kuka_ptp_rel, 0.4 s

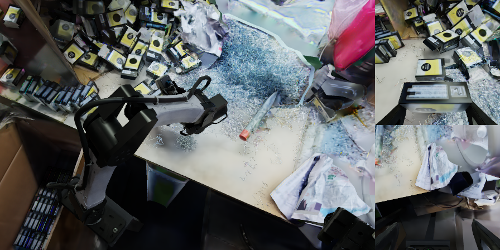R joints -14 77 98 -85 -6 -12, 272 -274 301, 45 2 -89, 1 -100 -2, 92. L joints -17 122 79 -58 -64 -99, 381 271 77, 19 88 -43, 97 -23 -4, 73. Camera 89 -42 800, 34 24 -91, 58 -81 0

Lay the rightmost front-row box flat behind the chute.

L: PTP_REL {A1 -1.23, A2 -6.62, A3 2.60, A4 -5.89, A5 16.12, A6 1.40}
L: GRIP(68.6)
